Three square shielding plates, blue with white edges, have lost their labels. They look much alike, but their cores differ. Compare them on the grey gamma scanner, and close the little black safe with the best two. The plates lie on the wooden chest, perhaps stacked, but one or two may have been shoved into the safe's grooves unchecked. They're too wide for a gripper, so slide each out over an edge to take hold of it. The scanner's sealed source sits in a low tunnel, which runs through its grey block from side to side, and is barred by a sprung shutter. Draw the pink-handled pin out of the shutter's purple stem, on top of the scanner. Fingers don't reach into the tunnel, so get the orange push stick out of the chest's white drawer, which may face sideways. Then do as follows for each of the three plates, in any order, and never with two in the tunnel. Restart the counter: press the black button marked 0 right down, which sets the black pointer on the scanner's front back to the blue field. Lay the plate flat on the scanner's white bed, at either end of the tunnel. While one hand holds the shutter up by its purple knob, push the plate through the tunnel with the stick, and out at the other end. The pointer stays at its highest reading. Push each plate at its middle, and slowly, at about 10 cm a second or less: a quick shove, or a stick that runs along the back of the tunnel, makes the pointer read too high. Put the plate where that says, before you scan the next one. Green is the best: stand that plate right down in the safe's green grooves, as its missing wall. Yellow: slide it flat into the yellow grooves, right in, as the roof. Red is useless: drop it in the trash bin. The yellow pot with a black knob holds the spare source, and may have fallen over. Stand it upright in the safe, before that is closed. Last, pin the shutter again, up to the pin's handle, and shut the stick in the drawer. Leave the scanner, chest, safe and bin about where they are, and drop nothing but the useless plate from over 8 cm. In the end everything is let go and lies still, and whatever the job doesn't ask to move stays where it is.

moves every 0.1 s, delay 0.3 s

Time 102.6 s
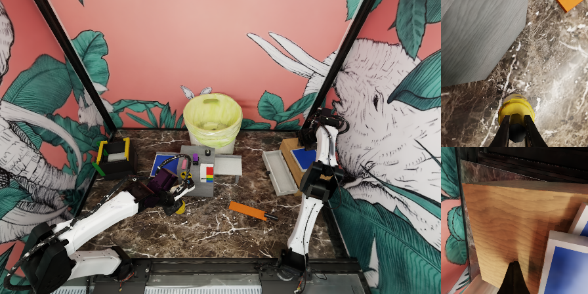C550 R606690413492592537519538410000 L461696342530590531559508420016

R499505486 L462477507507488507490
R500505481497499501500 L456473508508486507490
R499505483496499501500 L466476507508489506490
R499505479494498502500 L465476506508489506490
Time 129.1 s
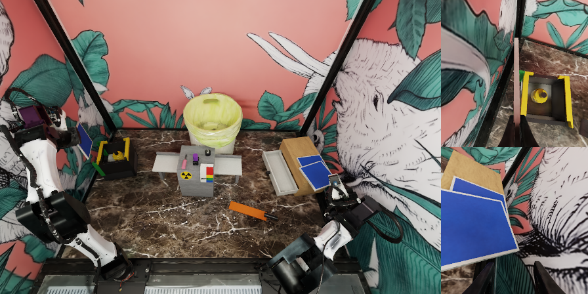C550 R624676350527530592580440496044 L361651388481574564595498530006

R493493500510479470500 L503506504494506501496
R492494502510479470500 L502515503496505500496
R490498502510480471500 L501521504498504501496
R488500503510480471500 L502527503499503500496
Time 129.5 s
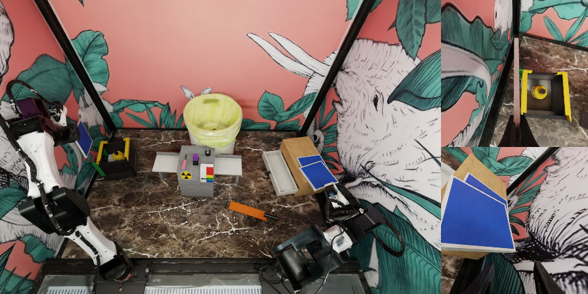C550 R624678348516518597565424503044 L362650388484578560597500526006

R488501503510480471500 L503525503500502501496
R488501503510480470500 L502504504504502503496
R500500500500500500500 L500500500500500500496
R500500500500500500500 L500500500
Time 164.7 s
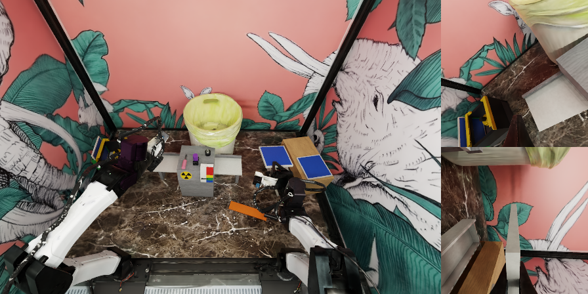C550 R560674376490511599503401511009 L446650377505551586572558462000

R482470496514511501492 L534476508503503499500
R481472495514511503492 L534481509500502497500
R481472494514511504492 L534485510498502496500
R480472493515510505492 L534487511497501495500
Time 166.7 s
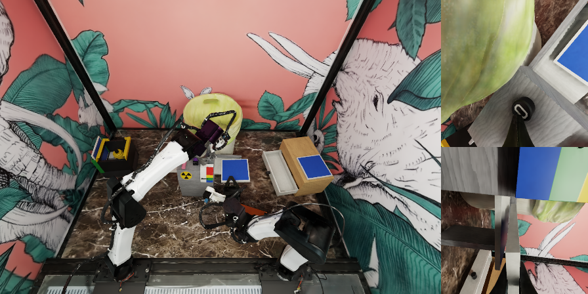C550 R518685364503508600492401508009 L490668385506582557553546428000

R492484503508501510492 L509481507505500491500
R491486503507501509492 L508485507504500493500
R492486503507500509492 L505490506503500496500
R493485502506500508492 L502491505503499497500
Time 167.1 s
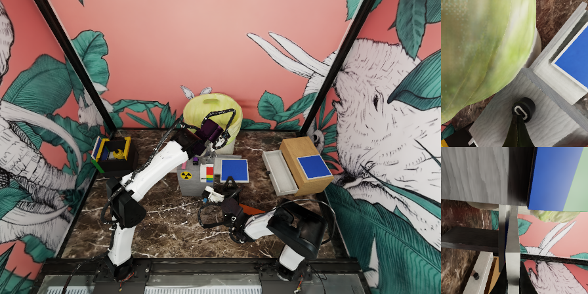C550 R517686365504506600493400507009 L491665385510581557555544429000

R494485502506500508492 L500495504503499499500
R494485502506500508492 L499499502
R494485502506500508492 L498501501
R494485501505500507492 L497502500
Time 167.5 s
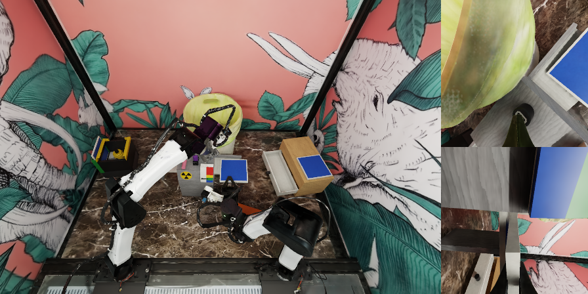C550 R517687365504505600495400506009 L493663386514579559557543430000

R495484501505500507492 L496502500
R497485501505500507492 L497502500
R499487501504500506492 L497501499
R500490501503500505492
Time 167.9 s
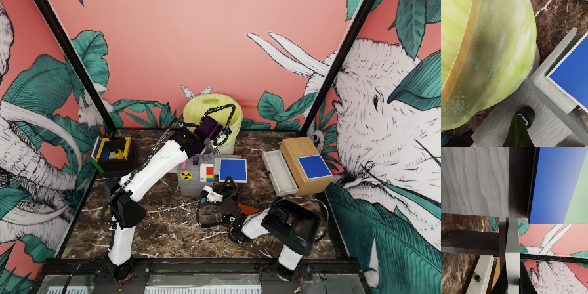C550 R515686365504504600496400504009 L493663387513579560557543430000

R501494500502500503492
R501495500 L499498500
R501497500 L499498500
L500498499
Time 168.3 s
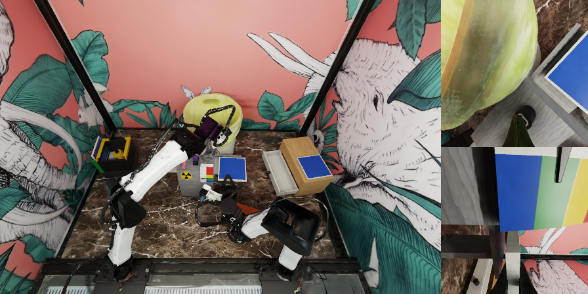C550 R515684365503501600500400501009 L493664387512579560557544430000

L500498499
L500498499
L499498500
L499498500
L500498499
L500498499
L500498499
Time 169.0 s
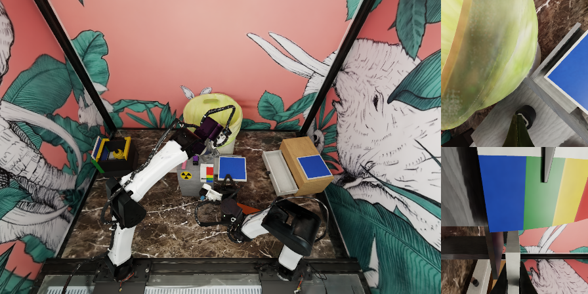C550 R515683365503501600501400501009 L493664387512579560557544430000

L499498500
hold
hold
hold
hold
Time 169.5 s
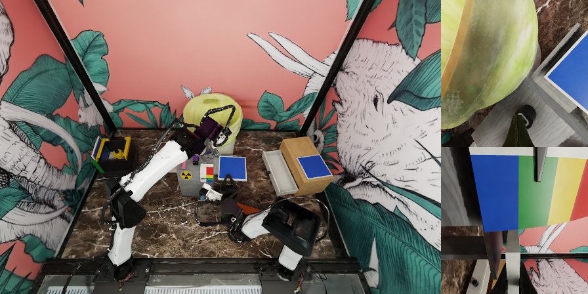C550 R515683365503501600502400501009 L493663387512579560557544430000

L503500502501500498500
L506501505503500497500
L506511505503500497500
L505520505502500497500
L503528504
L503530504501500498500
L502531502500501500500
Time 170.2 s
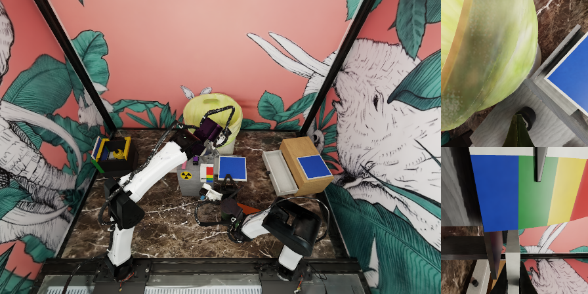C550 R515683365503501600502400501009 L493667386513578561557544431000

L500536501497501502500
L499536500495500503500
L498536498493500505500
L494538494490500508500
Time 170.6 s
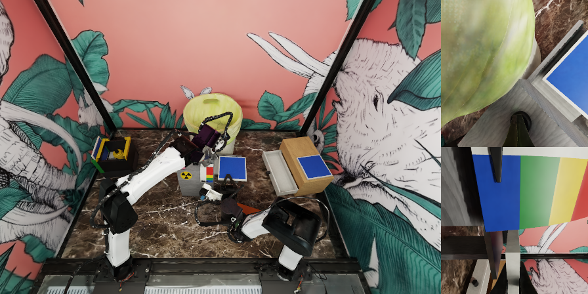C550 R515683365503501600501400501009 L493669387516575564559545433000

L490541490488500509500
L489530488487500510500
L487520487486500511500
L492499492489500508500
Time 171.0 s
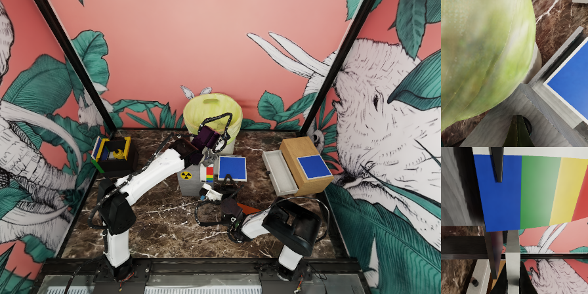C550 R515683365503501600501400501009 L494669388517573566559545434000

L499482498493500503500
L503475500498500497500
L504471500502500491500
L497479490502500486500
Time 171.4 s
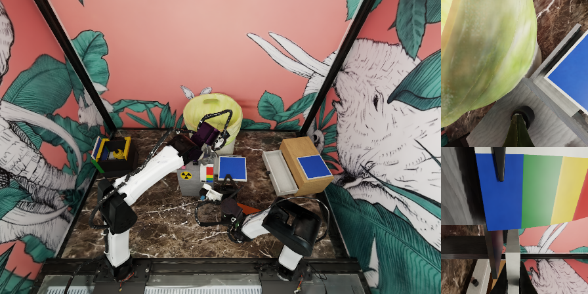C550 R515683365503501600501400501009 L493662386516575564558545432000

L490476481504499481500
L485475474504498476500
L487474476504498471500
L491485480502498470500
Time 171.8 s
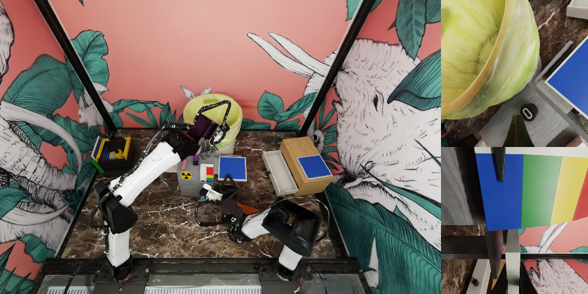C550 R515683365503501600501400501009 L490654381523572565562541433000

L493498483499498471500
L494508486498498472540
L493510488498498473540
L499504495500499479527
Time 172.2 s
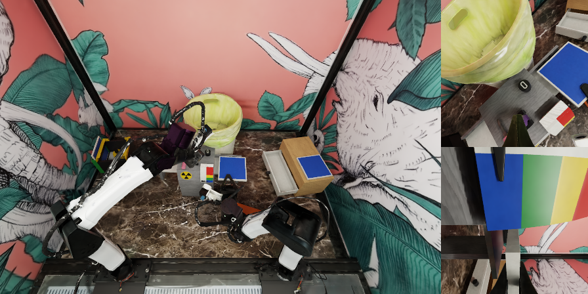C550 R515683365503501600501400501009 L482650372536564568571528436000

L500501499502499480500
L501501502503499482500
L496508501502499484500
L497505501502499486500
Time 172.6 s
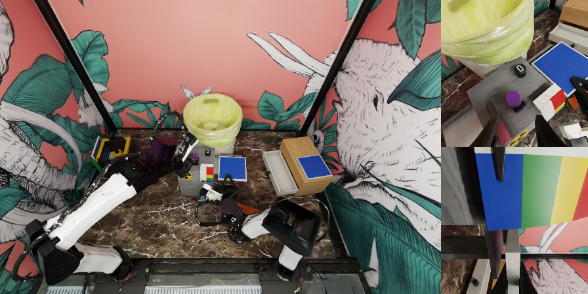C550 R515683365503501600501400501009 L477654368545557568577514437042

L502499503502500488500
L506499506502500491500
L508501509501501493500
L508505510500500494500
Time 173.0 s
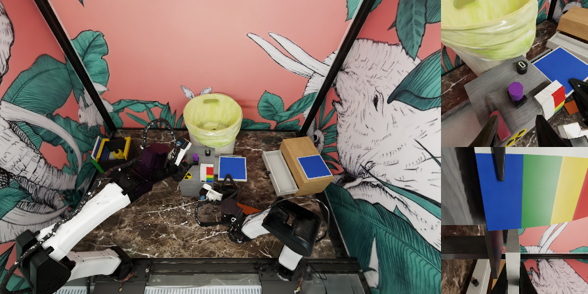C550 R515683365503501600501400501009 L474657366549552570579506439042

L508509510499500495500
L508511511499500496500
L508514511498500497500
L507513510498500497500
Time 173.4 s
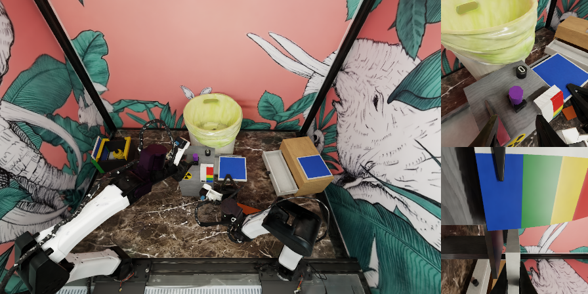C550 R515683365503501600501400501009 L475656367552548571580504440042

L506511508498500497500
L506509506498501498500
L505508506
L505509506
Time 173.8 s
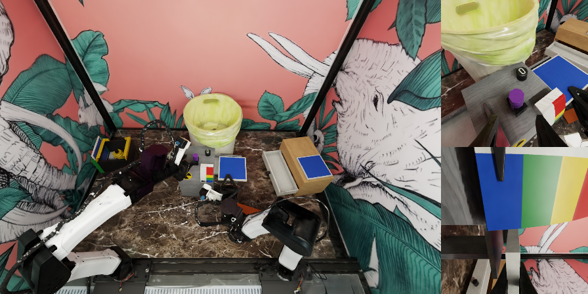C550 R515683365503501600501400501009 L475658368552547571580503440042

L505509506
L504508505
L503505502
L501501501
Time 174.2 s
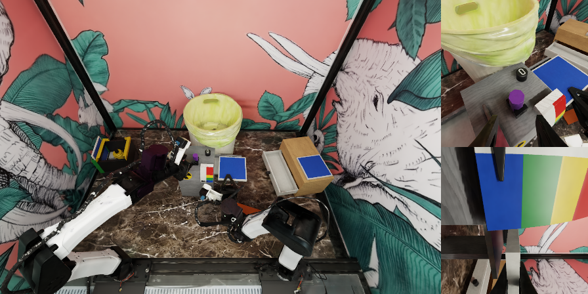C550 R515683365503501600501400501009 L476659370553548570579502439042

hold
hold
hold
hold
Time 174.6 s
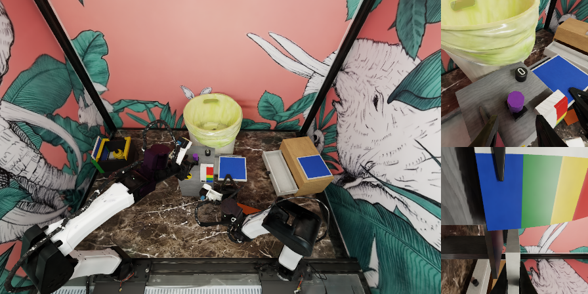C550 R515683365503501600501400501009 L477660370554548570579501439042

R499501501
R498502501
R497506503
R495510505
R495510505
R494510505
R494506506
R493506507
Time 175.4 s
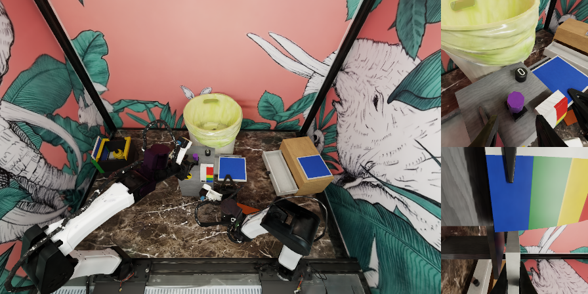C550 R515685366503502600500400502009 L477660370554548570579501439042

R493505507
R492503508
R492504508
R491505508
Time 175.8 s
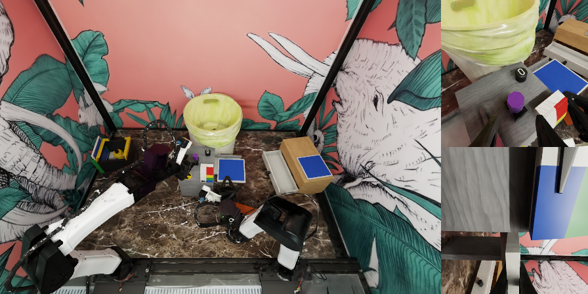C550 R514688366503502600499400502009 L477660370554548570579501439042

R493504506
R495503505
R496504504
R496504504
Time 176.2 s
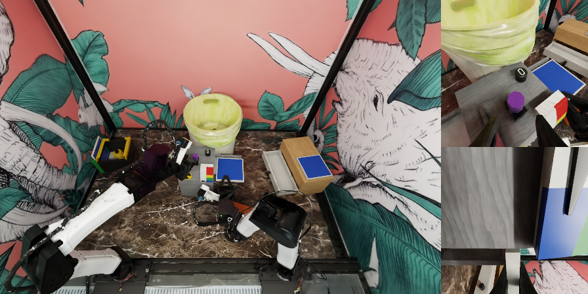C550 R513688368504501600501400501009 L477660370554548570579501439042

R496504504
R496504504
R497503503
R498503502
R499504501
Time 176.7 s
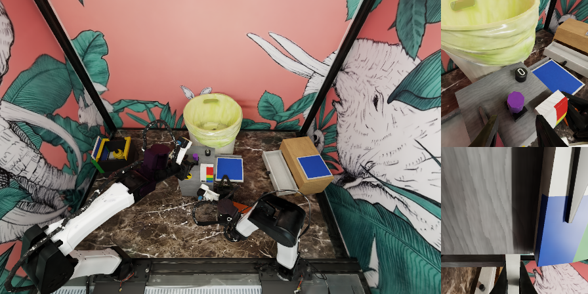C550 R512688368504501600502400500009 L477660370554548570579501439042

R499504500
R499504500
R499504500
R499504500
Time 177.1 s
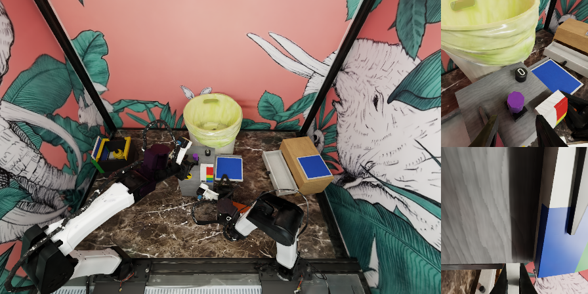C550 R512688369504500600503400500009 L477660370553548570579501439042

R499504500
R499503500
R499503500
R499503500
R499503500
R499503500
R499503500
R498503500
R497504500499499498492
R494504501498499497492
R492504501498499497492
R490504501
R490503500
R489503501
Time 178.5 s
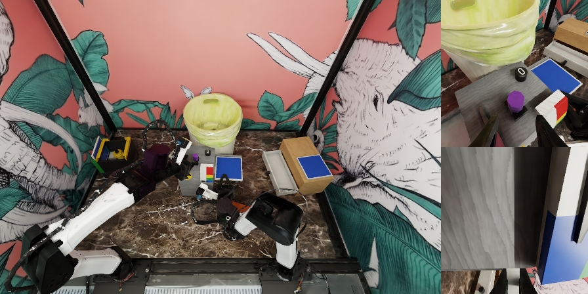C550 R511688369504501600501400501009 L477660370553548570579501439042

R487503501
R485502501
R483502502499497500492
R484502502499496500492
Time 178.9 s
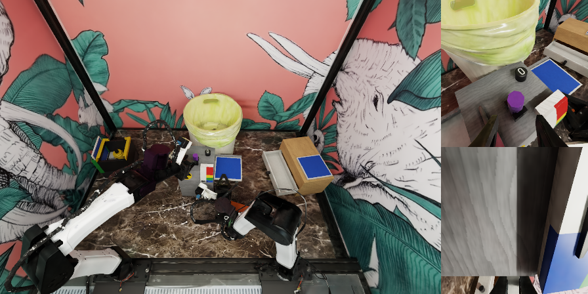C550 R511688369507501600501400500009 L477660370553548570579501439042

R485502502499495500492
R485502502499494500492
R486502502499494500492
R486502502499494500492
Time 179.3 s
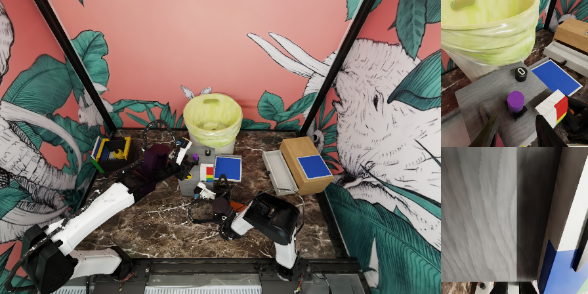C550 R510688369509501600501400500009 L477660370553548570579501439042

R486502502499494500492
R485502502499494500492
R485502502499494500492
R487501501500493500492
R488501500500492500492
R492501497500491500492
R495501494500490500492
R497501493500490500492
R499502493499492500492
R498502495499495500492
R495502497499497500492
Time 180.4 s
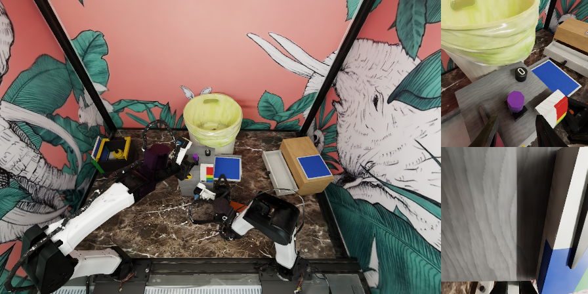C550 R509688368504500600501400500009 L477660370553548570579501439042

R493502498
R493502499
R491502501
R489502501
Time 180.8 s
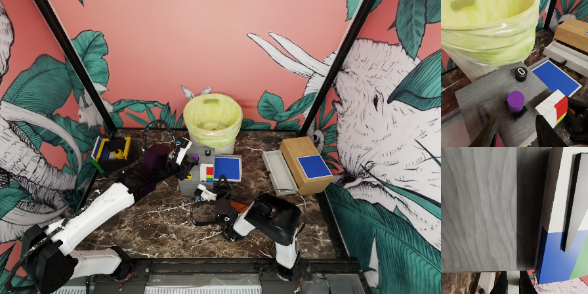C550 R509688368502500600501400500009 L477660370553548570579501439042

R489502501
R492502499
R494502498
R494502498
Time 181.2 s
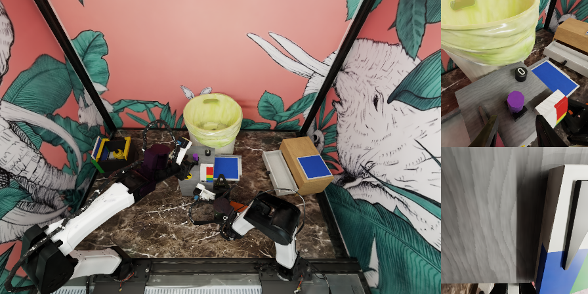C550 R508688369502500600501400500009 L477660370553548570579501439042

R494502498
R494502498
R494502498
R494502498
R494502498
R494502498499499500526 L502500502
R494502498499499500526 L503501504501500499500
R496501497500499500520 L506504508
R500493497502501502500 L509506512
R505491497502505503500 L512508516
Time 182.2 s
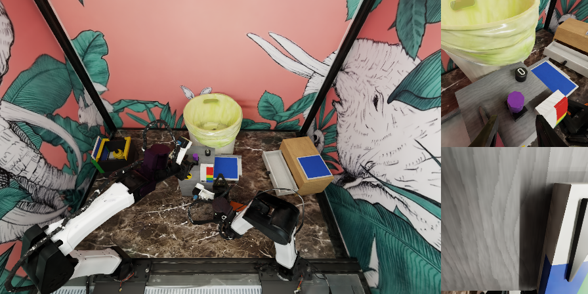C550 R506691369500503600499400503034 L477660370553548570579501439042

R510491496502507503500 L513508519
R508498485499505502500 L510501514502499498500
R505506473497503501500 L506496508503499498500
R504507472496502500500 L503491504503500497500
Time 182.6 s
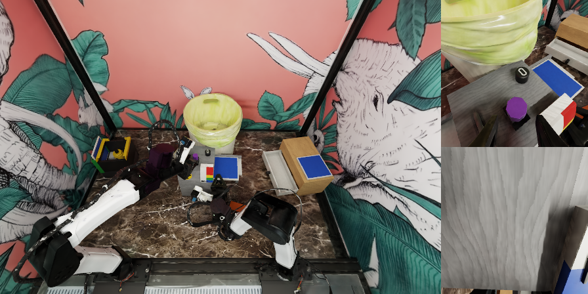C550 R505691368500503600499400503034 L480666374553550568579500439042

R514513472491499501500 L503491502503500497500
R525519474486498501500 L503492502502500498500
R538524474481497502500 L502493502502500498500
R542528477477496504500 L502494501
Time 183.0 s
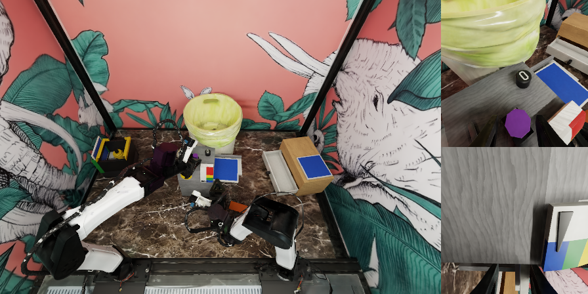C550 R504692361498506600503400506035 L481666375553550569579500439042

R543527480476495506500 L501498500
R544528480475494507500
R533526485480496504500
R530528482479495503500
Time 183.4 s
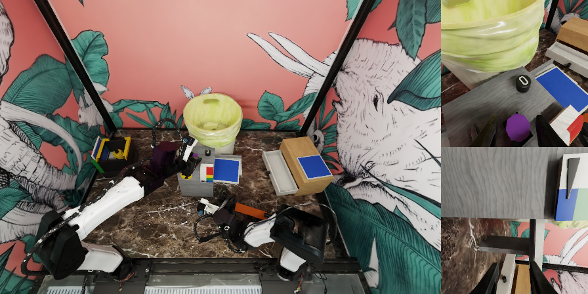C550 R514696354491524597508403524035 L481664376554548570579500439042

R531529480477493504500
R539527476475492506500
R538525474474491508500
R532524472474489508500
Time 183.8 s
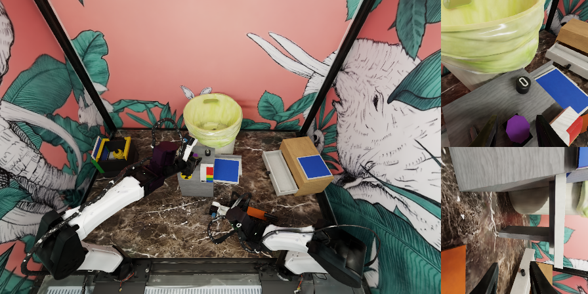C550 R526701349483544588515412546035 L481664376554547570579500439042

R529526470473487508500
R529525470474486507500
R527523470475485507500
R524518471476485507500
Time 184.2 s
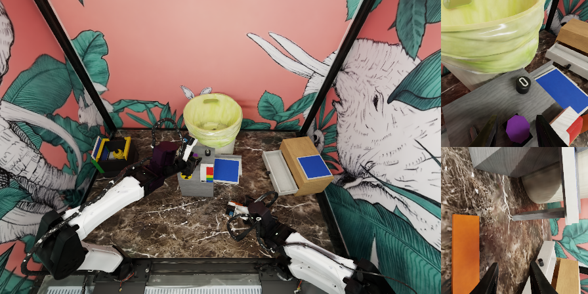C550 R537702346475555579524424561035 L481664376554547570579500439042

R522511473477485507500
R521503478480487509500
R523502480480489509500
R523503480480490510500
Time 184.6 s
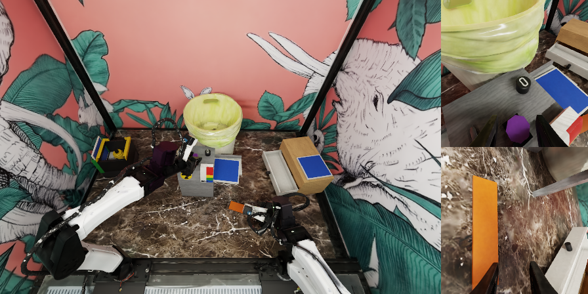C550 R553708341468573561530446579035 L481664376554547570579500439042

R521502482482490510500
R511500484488490508500
R508499486491490507500
R507498488493492506500
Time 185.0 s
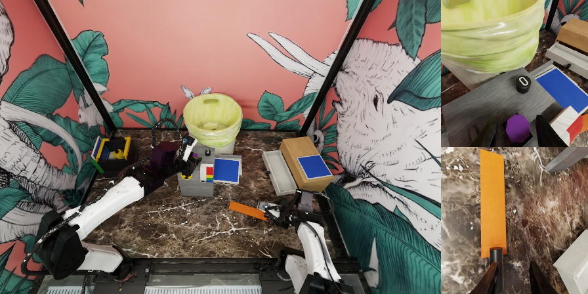C550 R563710339462581545534467588035 L481664376554548570579500439042

R510499490493495506500
R509499491494496506500
R504498491496496505500
R498500492497496504500
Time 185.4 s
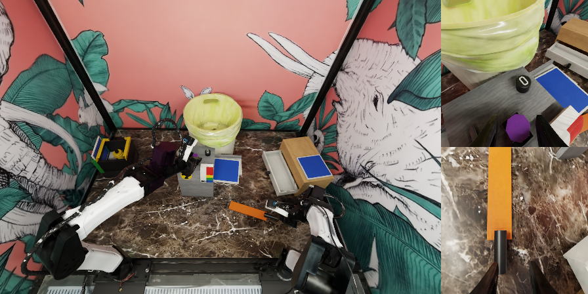C550 R569711337456583534533480592035 L481664376554548570579500439042

R493502493497496504500
R491505493497496504500
R492506494497497504500
R492506495498497503500
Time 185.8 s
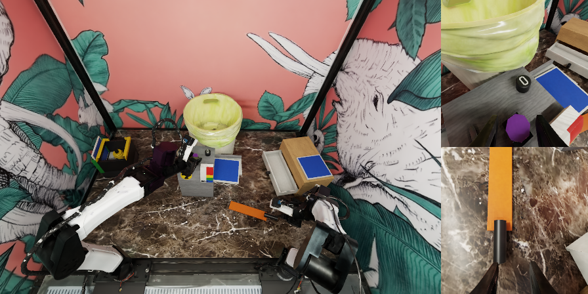C550 R571712337453583531532484593035 L481664376554548570579500439042

R492505495498497503500
R492504495499498503500
R493502494499498502500
R493501493499498502500
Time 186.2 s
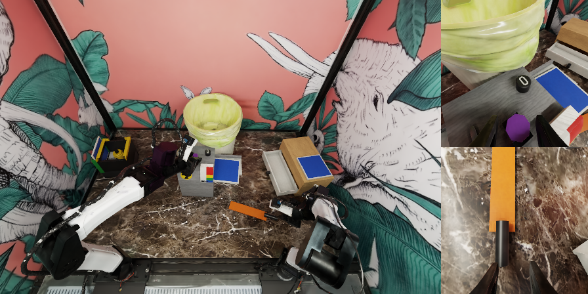C550 R570714337452583528531486594035 L481664376554548570579500439042

R493501492498499503500
R493501492498499503500
R494501493498499503500
R495500494
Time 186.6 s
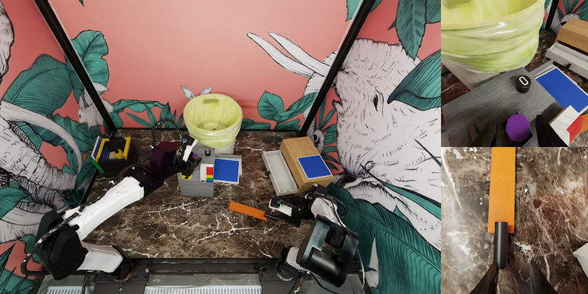C550 R570714337452583528530485594035 L481664376554548570579500439042

R497500496
R498500497
hold
hold
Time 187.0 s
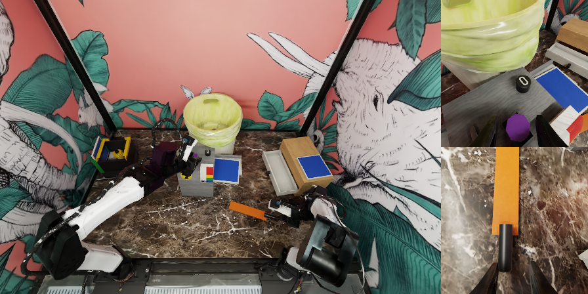C550 R569714336450582527530488594035 L481664376554548570579500439042

hold
hold
R499503501501502499500 L500500500500500500460
R497506502502503499500 L500500500500500500460
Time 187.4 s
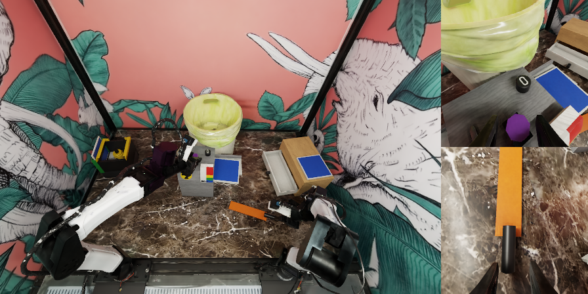C550 R568714335449582526530488595035 L481664376554548570579500439042

R494510504502504499500 L500500500500500500480
R494510507503504498500 L500500500500500500481
R495509509503504498500 L500500500500500500481
R499506509503504498500
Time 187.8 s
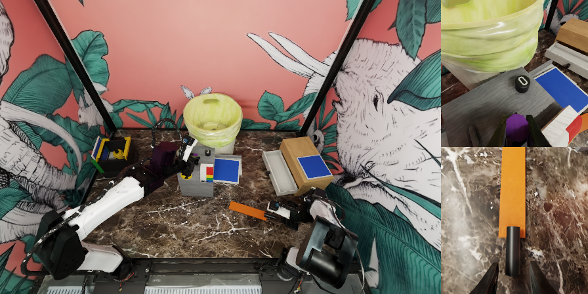C550 R567716334449582526531489594035 L481664376554548570579500439021

R500505510503503498500
R500505509502502499500
R498506508
R498507508
